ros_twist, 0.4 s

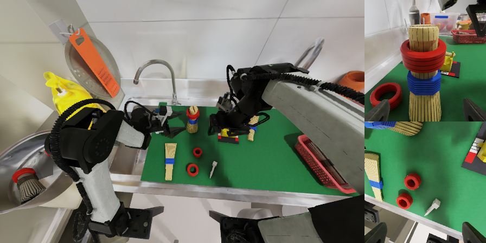R 299 -118 155, -6 30 -95, 16 -94 -31, 84. L 387 38 98, 28 -96 -3, -96 -28 0, 81. Camera 78 -2 556, 55 7 -83, 7 -100 -3

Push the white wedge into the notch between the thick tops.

right_twist: {linear: {x: -0.103, y: 0.021, z: -0.158}, angular: {x: -0.43, y: 0.48, z: -0.88}}
right_gripper: {position: 0.085}
left_twist: {linear: {x: -0.001, y: 0.000, z: 0.006}, angular: {x: 0.00, y: -0.02, z: -0.01}}
left_gripper: {position: 0.081}
